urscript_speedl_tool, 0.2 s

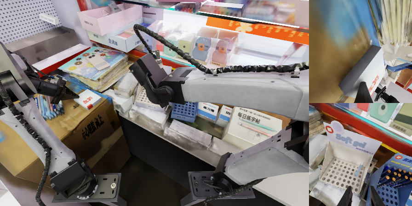R 29 336 415, 9 49 87, 98 -20 0, 29. L -366 448 440, 63 71 32, 62 -71 35, 0. Camera 605, 1 74 67, 100 -1 0

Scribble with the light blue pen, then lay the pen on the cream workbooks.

speedl(in_tool([-0.185, -0.044, 0.135, -0.32, -0.11, 0.86]), a=5) # right
rq_move(174) # right
speedl(in_tool([-0.001, 0.002, 0.002, 0.00, -0.02, 0.02]), a=5) # left
rq_move(255) # left
